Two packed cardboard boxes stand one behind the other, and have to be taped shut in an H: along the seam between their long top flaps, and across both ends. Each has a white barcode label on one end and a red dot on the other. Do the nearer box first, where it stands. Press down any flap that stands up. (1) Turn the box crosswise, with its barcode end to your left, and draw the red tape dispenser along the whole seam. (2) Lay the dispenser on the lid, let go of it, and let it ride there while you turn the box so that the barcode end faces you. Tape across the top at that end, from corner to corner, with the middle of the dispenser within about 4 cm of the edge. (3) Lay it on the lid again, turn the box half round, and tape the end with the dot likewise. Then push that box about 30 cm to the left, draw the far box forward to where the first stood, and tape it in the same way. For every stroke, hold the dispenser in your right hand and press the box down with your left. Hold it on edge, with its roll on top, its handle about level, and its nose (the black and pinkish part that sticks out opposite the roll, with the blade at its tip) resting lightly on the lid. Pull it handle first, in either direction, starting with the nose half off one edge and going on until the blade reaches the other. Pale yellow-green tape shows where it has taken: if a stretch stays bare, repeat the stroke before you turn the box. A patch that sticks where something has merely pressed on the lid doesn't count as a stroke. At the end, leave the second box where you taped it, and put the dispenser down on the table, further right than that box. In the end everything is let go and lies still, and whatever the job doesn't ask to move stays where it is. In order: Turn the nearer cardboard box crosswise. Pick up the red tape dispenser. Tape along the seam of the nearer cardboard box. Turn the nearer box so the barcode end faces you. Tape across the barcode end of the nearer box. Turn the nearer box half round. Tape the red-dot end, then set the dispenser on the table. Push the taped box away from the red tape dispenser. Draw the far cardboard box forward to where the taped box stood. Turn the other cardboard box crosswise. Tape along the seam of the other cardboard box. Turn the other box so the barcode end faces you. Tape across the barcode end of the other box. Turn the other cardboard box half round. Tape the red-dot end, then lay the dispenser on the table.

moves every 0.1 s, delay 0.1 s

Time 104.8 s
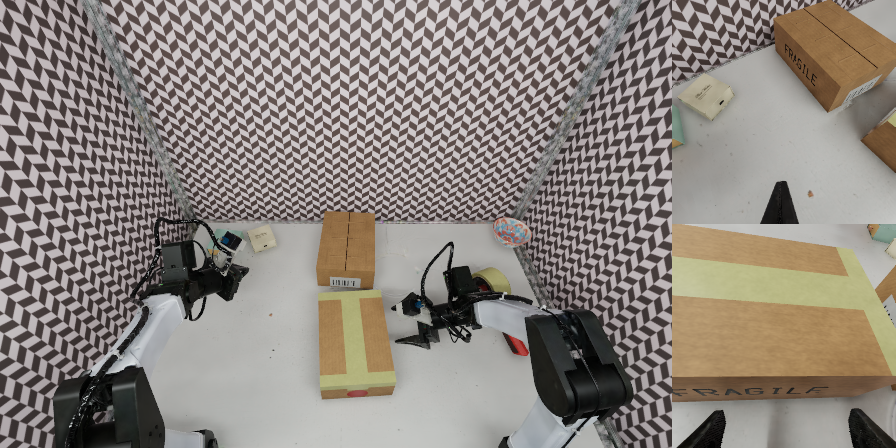C546 R533695350414551505498487599079 L442672375547557568582501442000

R509534477484499486500
R513533476485501486500
R514533477485502486500
R514533478486502487500
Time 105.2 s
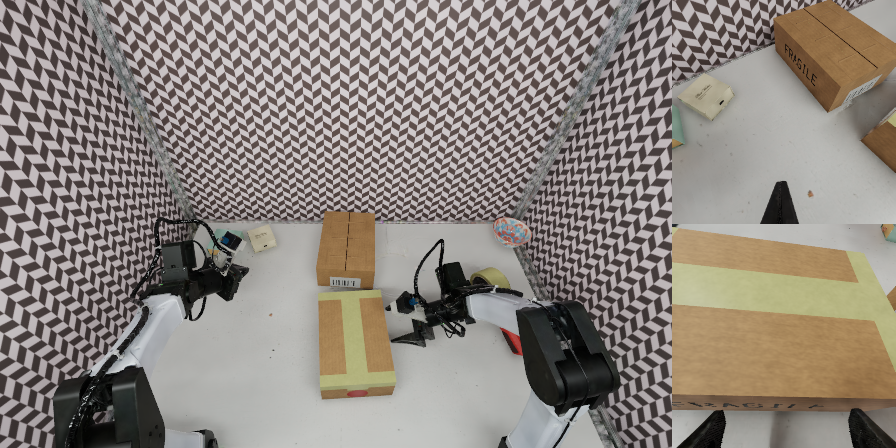C546 R531695351414551501494489599079 L442672375547557568582501442000

R514533478486502487500
R513531480488502487500
R513528482490502488500
R511521487493501489500
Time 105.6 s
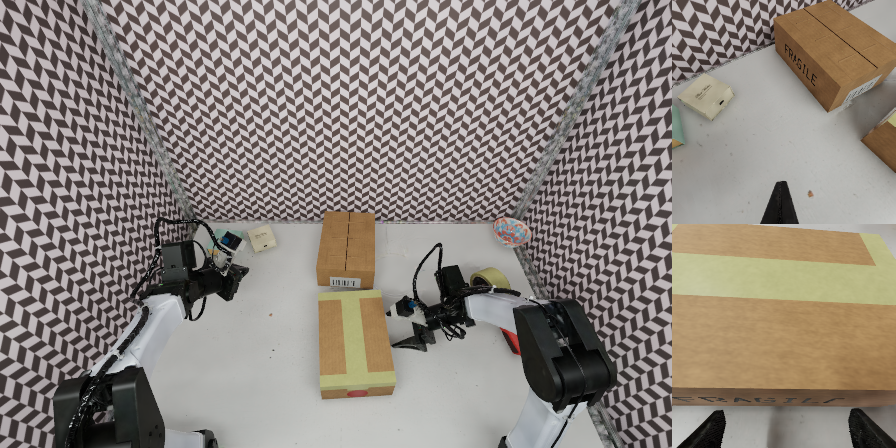C546 R532699348416554497495496600079 L442672375547557568582501442000

R508514493496501492500
R505508497498501495500
R502503499
hold
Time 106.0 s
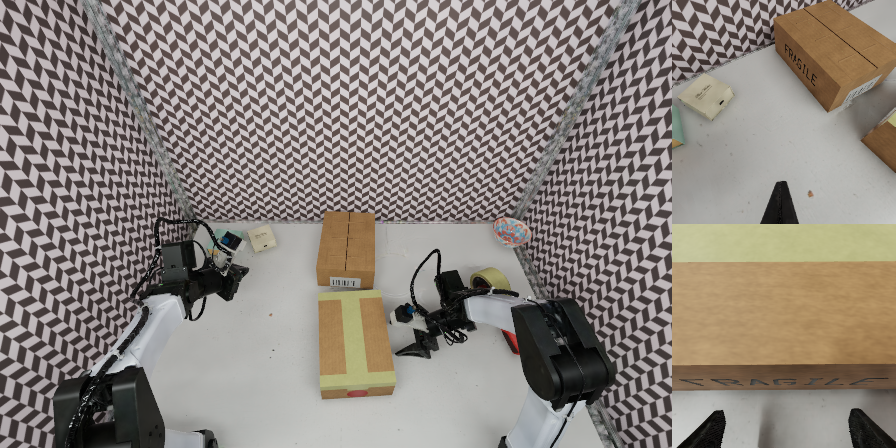C546 R534703345420560495495502600079 L442672375547557568582501442000

hold
R499498501
R499498501
R499498501
R499498501
R499498501
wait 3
R497498502
R494498503500501501500
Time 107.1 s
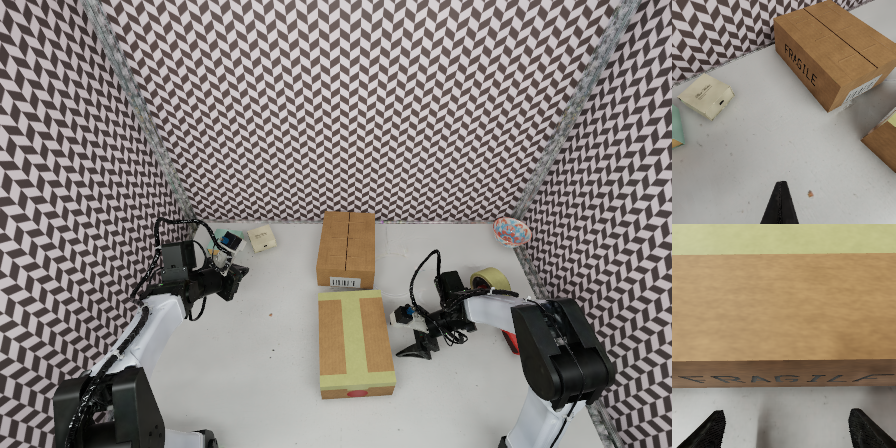C546 R534704345421561495495502600079 L442672375547557568582501442000

R486498506501503501500
R480497508501504501500
R470497509502506501500
R463496511502508500500
